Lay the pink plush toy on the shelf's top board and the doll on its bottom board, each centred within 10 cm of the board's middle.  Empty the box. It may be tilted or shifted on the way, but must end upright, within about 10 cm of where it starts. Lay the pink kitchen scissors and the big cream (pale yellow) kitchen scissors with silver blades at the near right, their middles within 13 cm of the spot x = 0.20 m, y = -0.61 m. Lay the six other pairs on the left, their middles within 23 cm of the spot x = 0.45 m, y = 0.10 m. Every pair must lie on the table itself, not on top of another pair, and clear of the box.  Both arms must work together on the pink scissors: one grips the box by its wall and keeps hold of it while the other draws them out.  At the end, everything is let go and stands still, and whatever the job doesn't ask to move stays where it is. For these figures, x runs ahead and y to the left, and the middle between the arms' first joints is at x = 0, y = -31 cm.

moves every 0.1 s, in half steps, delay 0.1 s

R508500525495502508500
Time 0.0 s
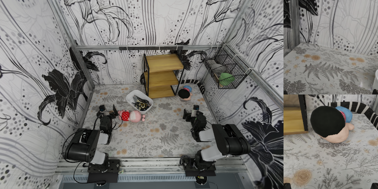C550 R597700375507527596600496494089 L436685372479507598597486522089

R517500553490506515500
R524496579485508523500
R528498590481510527500
R528510583476508530500
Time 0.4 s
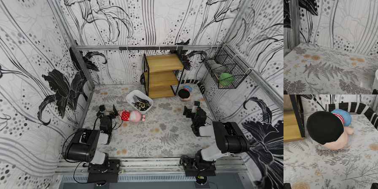C550 R600698383508529595600501491089 L436685372479507598597486522089

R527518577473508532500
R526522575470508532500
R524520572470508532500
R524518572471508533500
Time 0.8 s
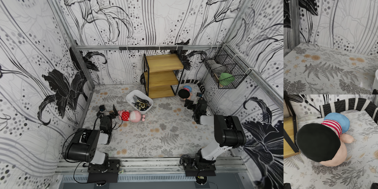C550 R604696398508538592598514486089 L436685372479507598597486522089

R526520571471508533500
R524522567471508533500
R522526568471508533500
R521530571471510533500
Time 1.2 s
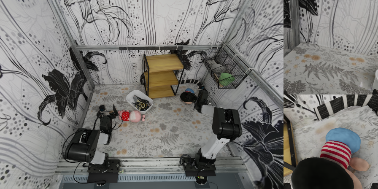C550 R609696411506548587594526479089 L436685372479507598597486522089

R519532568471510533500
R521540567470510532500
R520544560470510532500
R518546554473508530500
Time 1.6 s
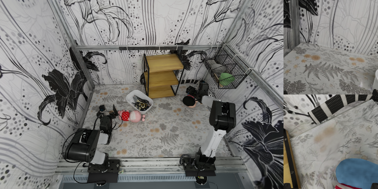C550 R612697425502558582589537472089 L436685372479507598597486522089

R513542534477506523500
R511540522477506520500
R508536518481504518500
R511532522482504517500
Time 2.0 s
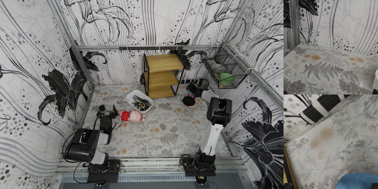C550 R614701432498565576583543465089 L436685372479507598597486522089

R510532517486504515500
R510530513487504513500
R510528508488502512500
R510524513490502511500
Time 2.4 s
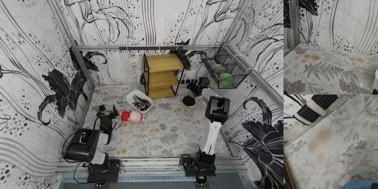C550 R615704435495569572580546462089 L436685372479507598597486522089

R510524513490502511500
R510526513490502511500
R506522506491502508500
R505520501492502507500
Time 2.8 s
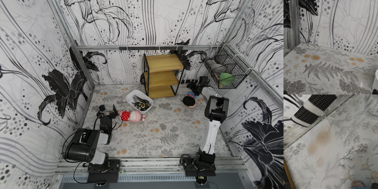C550 R615705437494570571578548460089 L436685372479507598597486522089

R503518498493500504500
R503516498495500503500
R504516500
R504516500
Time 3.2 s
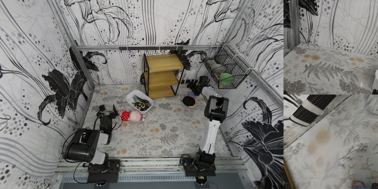C550 R615705438493571570578548459089 L436685372479507598597486522089

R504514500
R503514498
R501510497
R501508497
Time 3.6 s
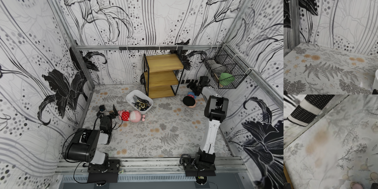C550 R616706438492572569577548459089 L436685372479507598597486522089

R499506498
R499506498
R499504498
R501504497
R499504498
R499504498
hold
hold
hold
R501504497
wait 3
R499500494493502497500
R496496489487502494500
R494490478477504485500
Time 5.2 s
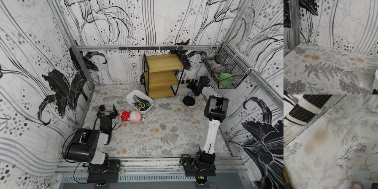C550 R616707437492573568577548458089 L436685372479507598597486522089

R492484470469506479500
R491480461465508472500
R490476455461506470500
R494480447463506469500
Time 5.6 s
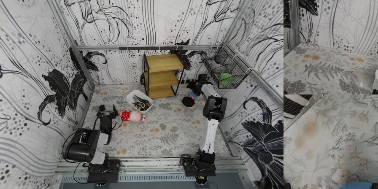C550 R616706434500582557578536449089 L436685372479507598597486522089

R502484445464506470500
R508490447468506473500
R509490457474504476500
R507486465481502479500
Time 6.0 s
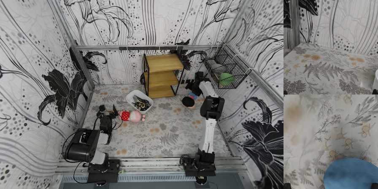C550 R615705426510590541580518442089 L436685372479507598597486522089

R507484473486502480500
R504478479489502481500
R502476485492500482500
R503476486492500482500
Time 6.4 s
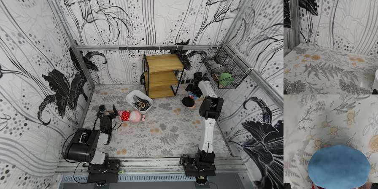C550 R615706421516593532580507440089 L436685372479507598597486522089

R502478492495500487500
R503480498498500489500
R503480501501500490500
R502480503504500491500
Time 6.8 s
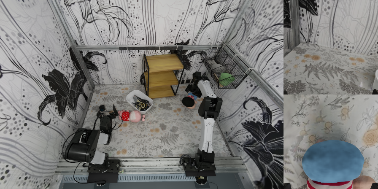C550 R616705419519594527580501440089 L436685372479507598597486522089

R502478508505500492500
R501478509505500492500
R498478508506498494500
R500484507504498495500
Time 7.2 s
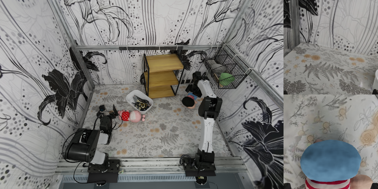C550 R616704419521594527580500439089 L436685372479507598597486522089

R500490504
R502490503
R502490503
R502492503
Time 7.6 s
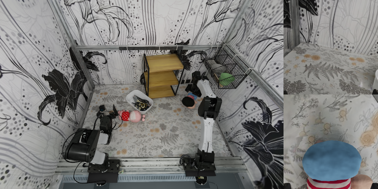C550 R616704419522594527580498440089 L436685372479507598597486522089

R502492503
R500492504
R499492503
R501492502
R501494502
R500494500
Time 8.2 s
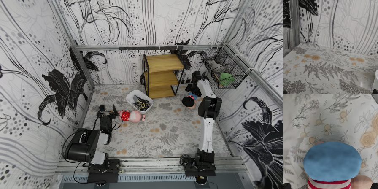C550 R616704420523593528580499440089 L436685372479507598597486522089

R500494500
R500494500
R500496500
R500496500
R500496500
R500496500
R500496500
R498496501
R498514497498508497500
R497534490495514491500
R504554495495514491500
R507568496493512492500
R512570500493508497500
R512560500493508497500
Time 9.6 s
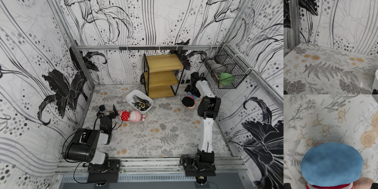C550 R616706420526592528578497437089 L436685372479507598597486522089

R511568498492506498500
R510578497489504497500
R512584493487504498500
R511588491486504499500
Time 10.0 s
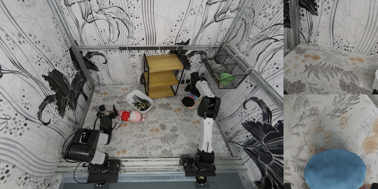C550 R616707422527591530577498436089 L436685372479507598597486522089

R512586488486504499500
R514582489486504499500
R514580489486504499500
R516578488486504499500
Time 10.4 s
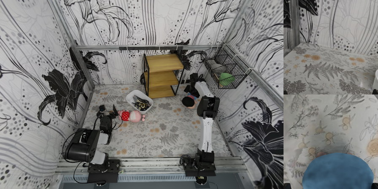C550 R616711423527591530577498436089 L436685372479507598597486522089

R513570487487504498500
R512562488488504500500
R509560488488502500500
R508560486488502500500
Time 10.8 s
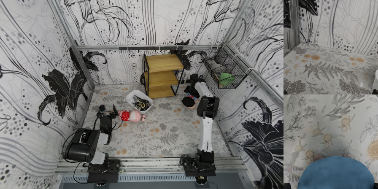C550 R617712423528591530577498436089 L436685372479507598597486522089

R507560484488502500500
R507556484488502500500
R505540488490502499500
R503516493
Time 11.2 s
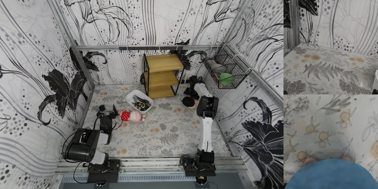C550 R618718422528592526576496436089 L436685372479507598597486522089

R502496499
R501488502
R500488500
R500488500
R500488500
R500490500
R498490501
R498490501
R498490501
R498490501
R498490501
R499490503
R499490503
R499490503
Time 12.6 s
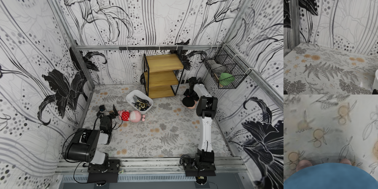C550 R618721421528593523576493435089 L436685372479507598597486522089

R499490503
R499490503
R499490503
R500492504
R499494503
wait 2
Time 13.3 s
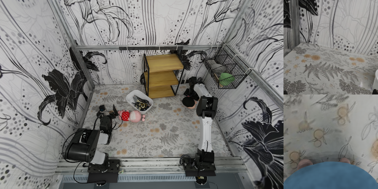C550 R618720421528593524576493435089 L436685372479507598597486522089

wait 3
R501500502501500502460
R501500502500500500460
R499500503501500502460
R499500503501500502460
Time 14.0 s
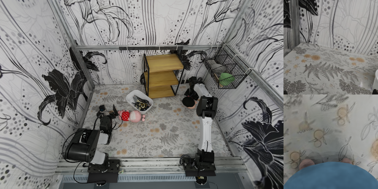C550 R618720421528593524576493435074 L436685372479507598597486522089

R500502500498500501460
hold
R499504498
R500512496
